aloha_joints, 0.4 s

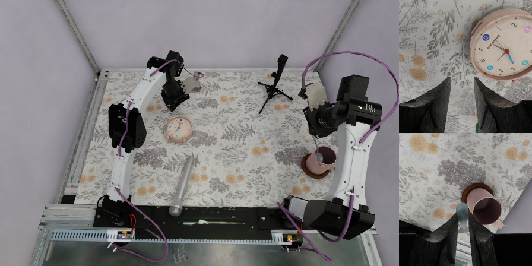R joints -17 70 86 -79 -16 -45, 233 -352 260, 51 14 -85, 48 -86 14, 12. L joints -21 133 130 -76 8 46, 440 139 110, 13 -19 -97, -92 -38 -5, 28. Camera -183 -4 945, 51 3 -86, 2 -100 -2
[-0.364, 2.318, 2.271, -1.330, 0.144, 0.802, 0.33, -0.298, 1.225, 1.503, -1.377, -0.284, -0.778, 0.14]

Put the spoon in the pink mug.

[-0.384, 2.360, 2.278, -1.364, 0.132, 0.841, 0.32, -0.662, 1.303, 1.551, -1.359, -0.592, -0.923, 0.00]
